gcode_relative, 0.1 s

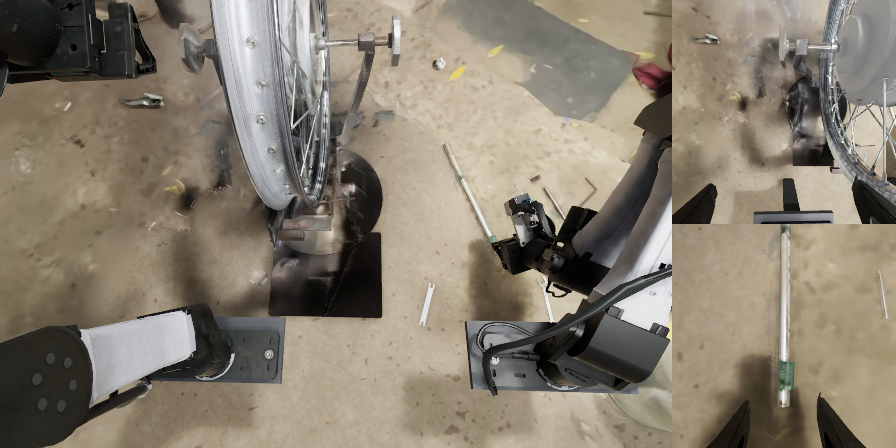R 243 -286 71, 52 19 -83, 33 -94 -1, 46. L 272 293 568, 45 -1 -89, 1 -100 2, 92. Camera -14 27 857, 36 7 -93, 2 -100 -6

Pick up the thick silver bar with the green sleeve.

T1 G91 G1 X0.3 Y0.1 Z-0.2 A0.0 B0.0 C0.0 S45.8
